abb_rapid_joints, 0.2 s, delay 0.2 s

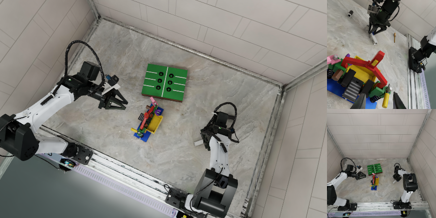R joints 4 102 62 -46 0 52, 313 -287 31, 4 -2 -100, 74 67 2, 32. L joints -5 85 58 -37 71 32, 276 116 216, 4 -95 -31, -85 -19 49, 31. Camera 128 -128 1012, 24 10 -97, 40 -92 0
T_ROB_R: MoveAbsJ [3.8,102.5,61.6,-46.1,0.4,51.6], vmax, fine, tool0;
T_ROB_R: g_MoveTo 32.5;
T_ROB_L: MoveAbsJ [-4.7,85.0,57.6,-37.4,70.7,32.5], vmax, fine, tool0;
T_ROB_L: g_MoveTo 30.5;

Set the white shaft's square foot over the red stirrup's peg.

T_ROB_R: MoveAbsJ [4.1,104.1,61.1,-45.5,0.6,51.5], vmax, fine, tool0;
T_ROB_R: g_MoveTo 33.1;
T_ROB_L: g_MoveTo 30.1;
